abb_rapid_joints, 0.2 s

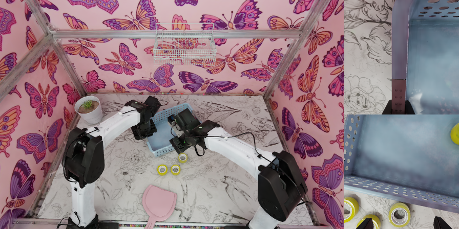R joints 39 102 78 -40 1 -1, 338 -33 122, 37 28 -89, 63 -77 2, 66. L joints -27 119 98 -63 -10 -53, 391 135 80, 18 9 -98, 45 -89 0, 12. Camera -52 -13 815, 62 2 -79, 2 -100 -1
T_ROB_R: MoveAbsJ [38.8,101.8,78.5,-39.6,1.2,-1.0], vmax, fine, tool0;
T_ROB_R: g_MoveTo 65.5;
T_ROB_L: MoveAbsJ [-27.2,118.8,98.3,-62.7,-9.8,-53.4], vmax, fine, tool0;
T_ROB_L: g_MoveTo 12.1;

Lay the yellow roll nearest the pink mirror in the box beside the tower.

T_ROB_R: MoveAbsJ [43.7,97.8,72.9,-39.1,-1.0,-4.5], vmax, fine, tool0;
T_ROB_R: g_MoveTo 65.8;
T_ROB_L: g_MoveTo 0.0;
